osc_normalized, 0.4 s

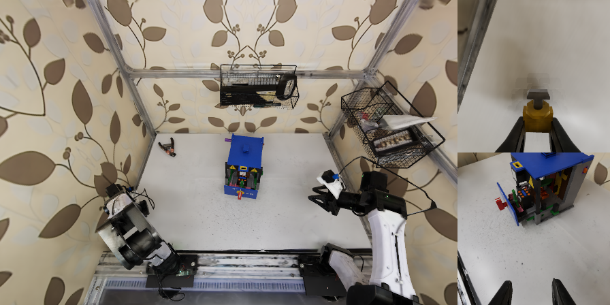R 201 -242 240, 49 65 -58, 78 -63 -4, 37. L 191 477 39, 19 7 -98, 42 -91 2, 25. Camera -127 70 889, 63 1 -78, 1 -100 -1

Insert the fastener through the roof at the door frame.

[0.009, 0.104, -0.043, -0.181, 0.186, 0.008, 0.33, 0.242, -0.146, 0.103, 0.009, -0.199, -0.147, 1.00]
